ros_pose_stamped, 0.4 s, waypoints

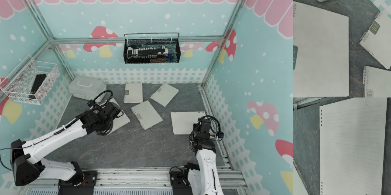R 242 -389 132, 66 -33 -68, -72 -1 -69, 45. L 296 149 226, 74 17 -65, 54 -72 43, 75. Camera -130 -79 882, 64 1 -77, 0 -100 -1
right_pose: {position: {x: 0.2424, y: -0.3893, z: 0.1324}, orientation: {x: -0.605, y: 0.688, z: -0.372, w: 0.151}}
right_gripper: {position: 0.0448}
left_pose: {position: {x: 0.2962, y: 0.1492, z: 0.2257}, orientation: {x: 0.830, y: 0.366, z: 0.414, w: 0.079}}
left_gripper: {position: 0.0750}

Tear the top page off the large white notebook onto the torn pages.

finished: true
